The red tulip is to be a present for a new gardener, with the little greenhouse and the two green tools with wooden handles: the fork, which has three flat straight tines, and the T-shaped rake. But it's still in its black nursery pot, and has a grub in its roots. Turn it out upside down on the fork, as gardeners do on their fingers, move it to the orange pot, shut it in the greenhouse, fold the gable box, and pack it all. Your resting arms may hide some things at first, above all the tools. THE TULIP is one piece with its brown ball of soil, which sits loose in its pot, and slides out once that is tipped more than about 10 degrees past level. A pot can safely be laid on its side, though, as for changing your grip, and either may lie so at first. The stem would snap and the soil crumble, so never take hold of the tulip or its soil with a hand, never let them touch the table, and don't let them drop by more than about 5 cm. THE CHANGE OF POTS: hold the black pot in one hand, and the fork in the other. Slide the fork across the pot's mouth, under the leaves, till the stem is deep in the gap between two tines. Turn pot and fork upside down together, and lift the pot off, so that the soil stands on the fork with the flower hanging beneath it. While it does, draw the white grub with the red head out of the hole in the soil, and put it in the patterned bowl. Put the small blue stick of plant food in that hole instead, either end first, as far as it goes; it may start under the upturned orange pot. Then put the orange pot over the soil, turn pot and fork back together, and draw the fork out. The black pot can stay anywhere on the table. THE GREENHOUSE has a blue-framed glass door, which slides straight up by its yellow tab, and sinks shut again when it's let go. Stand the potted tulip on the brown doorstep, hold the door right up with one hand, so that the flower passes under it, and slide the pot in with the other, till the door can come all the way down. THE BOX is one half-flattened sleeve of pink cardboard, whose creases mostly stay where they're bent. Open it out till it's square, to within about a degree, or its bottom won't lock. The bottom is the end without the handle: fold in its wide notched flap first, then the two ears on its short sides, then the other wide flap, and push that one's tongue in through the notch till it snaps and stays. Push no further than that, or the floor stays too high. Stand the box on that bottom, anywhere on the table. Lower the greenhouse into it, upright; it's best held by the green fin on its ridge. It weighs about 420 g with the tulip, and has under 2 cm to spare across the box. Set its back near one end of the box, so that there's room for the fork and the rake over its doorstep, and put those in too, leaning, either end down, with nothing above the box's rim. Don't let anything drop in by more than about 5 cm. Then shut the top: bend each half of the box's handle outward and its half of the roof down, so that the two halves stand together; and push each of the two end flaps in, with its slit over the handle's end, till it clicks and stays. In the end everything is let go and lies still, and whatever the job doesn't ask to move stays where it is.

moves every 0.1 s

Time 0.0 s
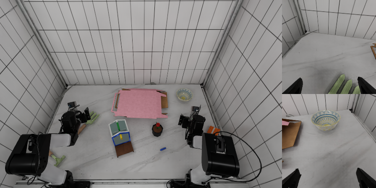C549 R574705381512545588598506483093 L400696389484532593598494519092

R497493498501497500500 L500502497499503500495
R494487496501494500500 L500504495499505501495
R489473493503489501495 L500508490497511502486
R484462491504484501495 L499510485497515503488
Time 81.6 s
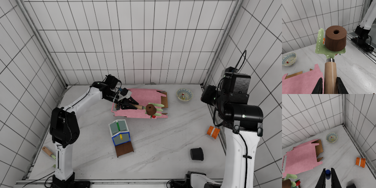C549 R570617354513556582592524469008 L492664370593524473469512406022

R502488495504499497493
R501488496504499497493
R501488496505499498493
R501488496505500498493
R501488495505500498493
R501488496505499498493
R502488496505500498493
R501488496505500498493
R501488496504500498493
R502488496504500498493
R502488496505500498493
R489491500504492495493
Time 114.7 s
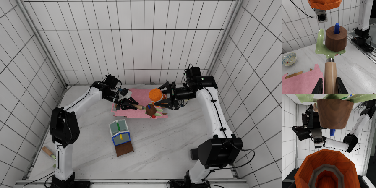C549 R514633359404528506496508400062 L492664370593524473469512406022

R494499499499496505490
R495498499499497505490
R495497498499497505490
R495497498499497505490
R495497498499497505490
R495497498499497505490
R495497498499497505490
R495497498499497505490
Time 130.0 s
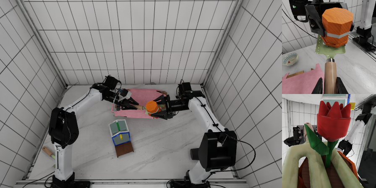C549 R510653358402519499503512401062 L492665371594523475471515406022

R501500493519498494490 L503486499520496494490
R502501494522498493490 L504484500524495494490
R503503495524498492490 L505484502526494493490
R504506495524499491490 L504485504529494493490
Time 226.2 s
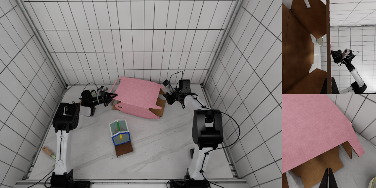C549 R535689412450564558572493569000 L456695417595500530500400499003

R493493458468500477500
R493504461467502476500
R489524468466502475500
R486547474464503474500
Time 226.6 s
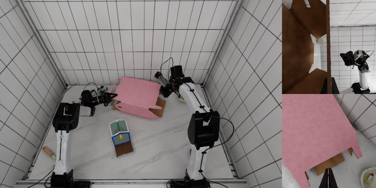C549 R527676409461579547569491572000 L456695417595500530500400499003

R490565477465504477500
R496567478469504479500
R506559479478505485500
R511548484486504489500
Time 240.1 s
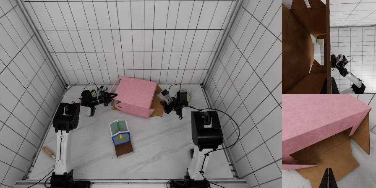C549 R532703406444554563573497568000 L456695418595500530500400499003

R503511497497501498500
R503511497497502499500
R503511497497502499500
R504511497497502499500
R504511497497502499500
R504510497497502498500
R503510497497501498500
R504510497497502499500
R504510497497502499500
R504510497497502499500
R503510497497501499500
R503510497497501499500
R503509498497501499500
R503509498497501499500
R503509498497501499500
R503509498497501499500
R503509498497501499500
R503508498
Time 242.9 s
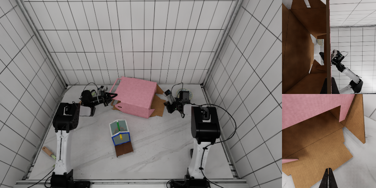C549 R540712412448561560576500565000 L456695418595500530500400499003

R516493533501496501500
R515495532500496501500
R517498534499495501500
R510499521499496502500
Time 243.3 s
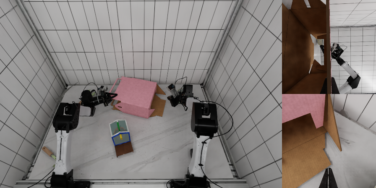C549 R548711425449560561576498565000 L456695418595500530500400499003

R509500521498496502500
R507501524498496502500
R508499530499496502500
R496505530499496501500
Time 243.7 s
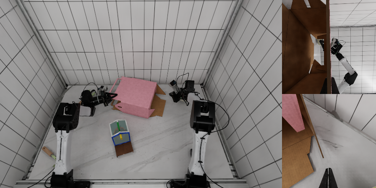C549 R552713434449561560575498566000 L456695418595500530500400499003

R486510528497497501500
R484508519497498501500
R477512516497498501500
R472516513497499501500
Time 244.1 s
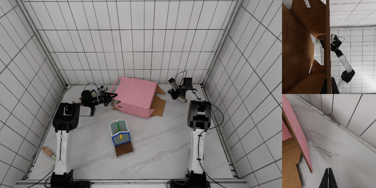C549 R550714442448561560574498567000 L456695418595500530500400499003

R472511507
R475507497499501501500
R480504484
R484496479
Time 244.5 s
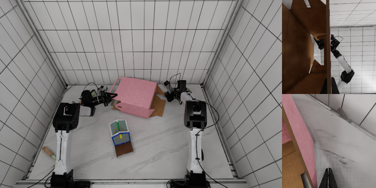C549 R543722439447564556573501568000 L456695418595500530500400499003

R483484480503502501500
R478475485505501501500
R470475492506500501500
R466475497506500502500
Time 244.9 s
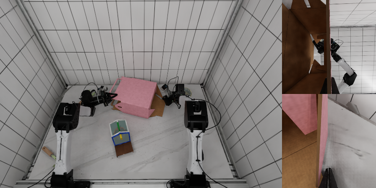C549 R538723433448564557574500567000 L456695418595500530500400500003

R464479505505500502500
R466482512505500502500
R473479507505500503500
R480476502506499504500
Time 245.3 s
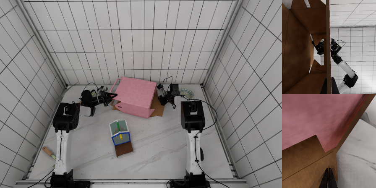C549 R530722433448564557574500568000 L456695418595500530500400500003

R496477490507499506500
R505476479508498506500
R512471470509497507500
R514468468510497508500
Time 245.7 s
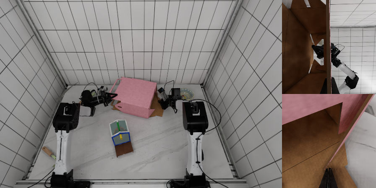C549 R532723423446562557574502568000 L456695418595500530500400501003

R511468482511497507500
R509466483513496506500
R508466480514495506500
R505469481512495505500
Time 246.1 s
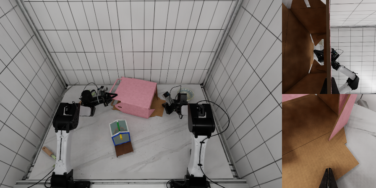C549 R538722414444558559574504567000 L456695418595500530500400501003

R504469479513494506500
R508470478514493506500
R507475475513493506500
R506477475513493505500
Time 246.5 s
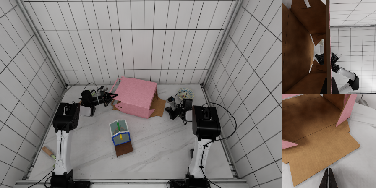C549 R542721405440553560573505568000 L456695417595500530500400500003

R503478478513492505500
R501479478513492505500
R502479482512492504500
R500478490512493503500
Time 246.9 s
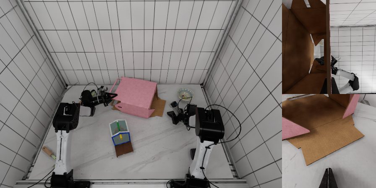C549 R545722396436549560570505571000 L456695417595500530500400500003

R498478492511494503500
R497479493510494503500
R497481492509494503500
R499481493509495503500
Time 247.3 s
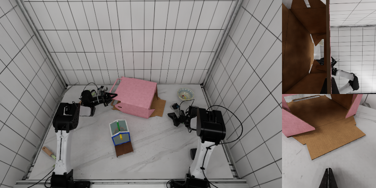C549 R545721394434546560569504573000 L456695417595500530500400500003

R498481496509495502500
R495477501509495502500
R493473506509496501500
R493474507509496501500
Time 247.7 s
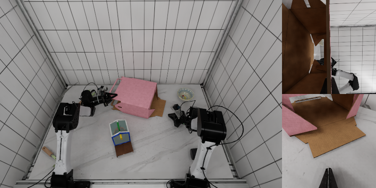C549 R546721393433544560568503573000 L456695417595500530500400500003

R494475507508497501500
R496478506507497501500
R496478506507497501500
R496478505507497502500
R496479505507497502500
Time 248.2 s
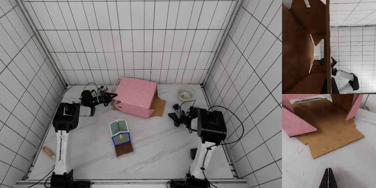C549 R546720393433543560568502573000 L456695417595500530500400500003

R496479505507497502500
R495479505507497501500
R495480505506497501500
R496480505506497501500
R496480505506497501500
R496480505506497501500
R496480505506497502500
R496480505506497501500
R496480505506497501500
R496480505506497501500
R496480505506497501500
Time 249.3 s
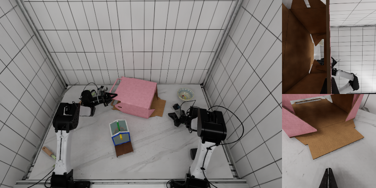C549 R546719393433543561568501574000 L456695417595500530500400499003

R500500500500500500500
R500500500
R500503499
R500503499
R500502499
R500501500500500500500
R500500500
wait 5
R498506504499501499500 L500500499
R496512507497502498500
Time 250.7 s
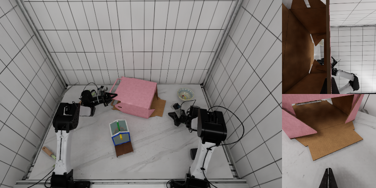C549 R545718394433542561567500574000 L456695417595500530500400499003

R490511515497503498500
R484511521497503497500
R480510525496505498500
R480509527497506498500
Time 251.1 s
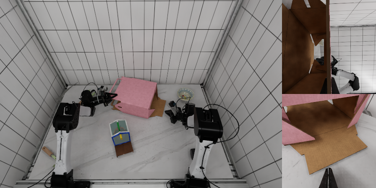C549 R540719399434544560567499574000 L456695417595500530500400499003

R482511526496507498500
R484514524495507498500
R489515520496506498500
R493516517497506499500
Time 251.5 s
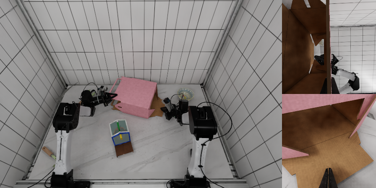C549 R534720406436546562569498573000 L456695417595500530500400499003

R498520510497505499500
R501523506497504500500
R501522505498503500500
R501522504498503500500
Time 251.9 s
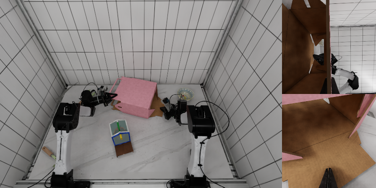C549 R533722408437545563570497572000 L456695417595500530500400499003

R502523501497503499500
R502523499496503499500
R502523498494504499500
R502523497494504499500
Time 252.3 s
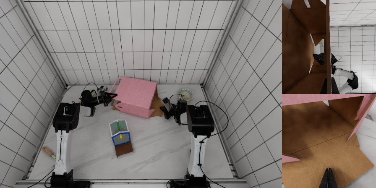C549 R533722409437543564569496572000 L456695417595500530500400499003

R502523496493504499500 L499500499
R502523496493504499500 L499499498
R502523496493503499500 L499499497
R502524496493503499500 L500500496
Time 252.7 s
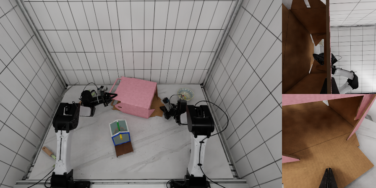C549 R533722409437543564570495572000 L456695417595499530500400498003

R502524496493503499500 L500500496
R502524496493503499500 L500501496
R502524495492503499500 L499501497
R502524495492503499500 L499501498
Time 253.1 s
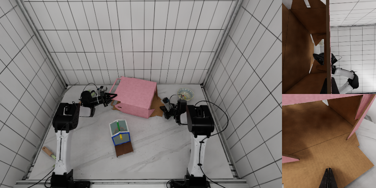C549 R533722410437543565570495572000 L456695417595499530500400497003

R502522495493503499500
R501519495493503500500
R501516495494502500500
R501513495494502500500
R501513495494502500500
R501513495494502500500
R501513495494502500500
R501513494494502500500
R501513495494502500500
R501513495495502500500
R501513495495502500500
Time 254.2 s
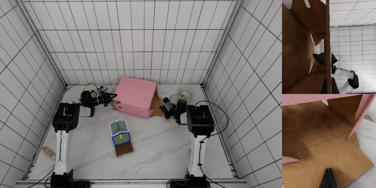C549 R533722410437543565570495571000 L456695417595499530500400497003

R501513495495502500500
R501513495495501500500
R500513495495501500500
R501513495495501500500
R501513495495501500500
R501513495495501500500
R500513495495501500500 L501501496497501500498
R501513495495501500500 L501502494496503500498
R500513495495501500500 L501502493496503501498
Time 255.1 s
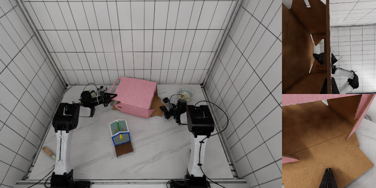C549 R533722410437543565570496571000 L455695417595499530500400497003

R501513495495501500500 L501502492495503501498
R501513495495501500500 L501502492495504501498
R501513495495501500500 L501502494495503500498
R500513495495501500500 L501502495495503500498
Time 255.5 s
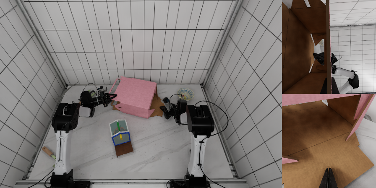C549 R533722410437543565570496571000 L455695416595499530500400497003

R501513495495501500500 L502502494495503500498
R501513495496501499500 L501502497496502500498
R501513495496501499500 L500501499498501500498
R500513495496501499500
R501512495496501499500
R501513495496501499500
R501513495496501499500
R501513495496501499500
R500512495496501499500
R500512495496501499500
R500512495496501499500
R501512495496501499500
R500512495496501500500
R500512494496501500500
R500512494496501500500
R500512494496501500500
R499508495497500500500
R499505496498500500500
R499497499501499500500
R498489502504499500500
R498480505508498501500
R497471508511498501500
R496465509513497501500
R496460511514497501500
R496460511515497501500
R496459511515497502500
R496460511515497501500
R496460511514497501500
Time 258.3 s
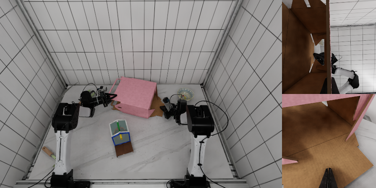C549 R533722410437542565570496571000 L455695416595499530500400497003

R496461510514497501500
R496461510514497501500
R496461510514497501500
R496461510514497501500
R496461510514497501500
R496464510513497501500
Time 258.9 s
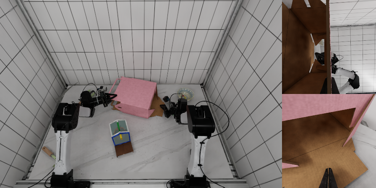C549 R533717411436539567570492571000 L455695416595499530500400497003

R496474507510497501500
R497487505506498501500
R498495503503498501500
R499496503
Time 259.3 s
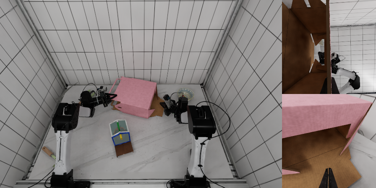C549 R532712412435534568569489572000 L455695416595499530500400497003

R499497503
R500498503
R500498504
R500498504
R500498504
R500498504
R500498504
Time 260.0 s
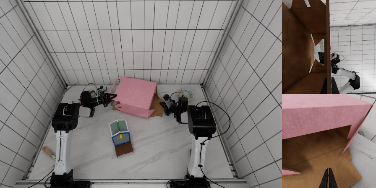C549 R532712412434534567568489572000 L455695416595499530500400497003

R500499503
R500501502
R500503501
R501504500
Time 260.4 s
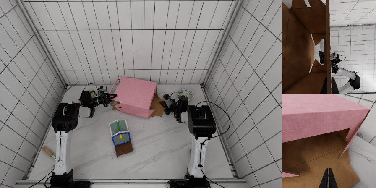C549 R532711413434533568568487572000 L455695416595499530500400497003

R501504500
R501504500
R501504500
R503504496498501500500
R505504493497501500500
R511504484495501500500 L501500499
R515504476492500501500 L502499499
R521505465490500501500 L506492497499501504498
R525504461491499501500 L509485496500501507498
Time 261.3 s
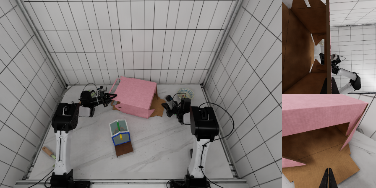C549 R536711407434535566569492572000 L455694416595501531502400496003

R523509457492498501500 L514475494501500512498
R519514457492496501500 L521466492501500515498
R513517462494495500500 L527459490501500516498
R508515468495495500500 L529452489503500516498
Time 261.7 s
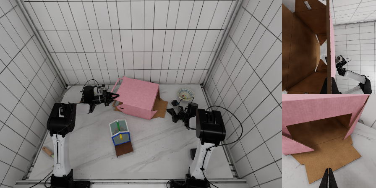C549 R543713397433538564568497573000 L461692413594515530518402495003

R503510478497496500500 L526447492505499515498
R500506484498497500500 L522445496506498514498
R499503489 L517447497505498512498
R499503490 L513451498504498509498
